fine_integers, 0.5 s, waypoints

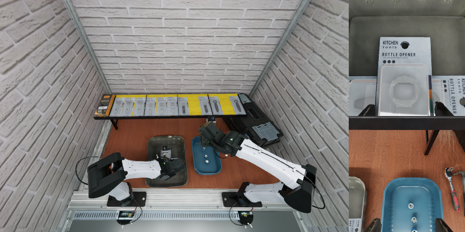R 269 -125 223, 66 1 -75, 4 -100 1, 60. L 191 107 38, 58 4 -81, 4 -100 -2, 59. Camera -124 61 886, 63 -1 -78, 0 -100 1
26937,-12481,22277,29360,629,11138,6012,19145,10663,3757,-29636,-578,-9522,5944

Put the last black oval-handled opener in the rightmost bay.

26946,-12495,22285,29358,628,11140,5948,19321,10876,12034,-29716,-406,-9543,5910
